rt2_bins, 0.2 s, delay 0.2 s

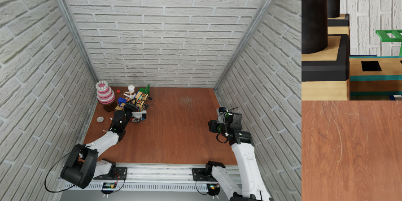R 250 -333 195, 65 -4 -76, -10 -99 -3, 50. L 379 167 234, 93 -36 -1, 0 3 -100, 63. Camera -115 67 889, 62 0 -79, 1 -100 1

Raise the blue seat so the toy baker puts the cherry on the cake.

0 128 128 128 128 128 128 117 127 128 136 126 122 128 193
